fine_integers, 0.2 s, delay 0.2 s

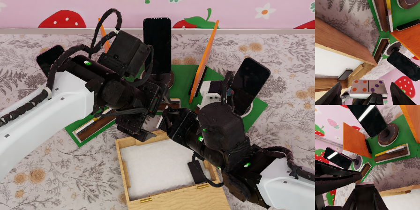R 357 -22 148, 72 53 -44, 2 -65 -76, 27. L 356 6 147, 16 -51 -85, 81 -42 41, 76. Camera 6 7 759, 53 0 -85, 0 -100 0
35703,-2201,14834,-21276,3979,-9172,2674,35603,648,14749,22650,12464,-1505,7601

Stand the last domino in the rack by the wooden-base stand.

35697,-2175,14855,-21274,3959,-9167,1608,35604,403,14733,22603,12408,-1631,7646
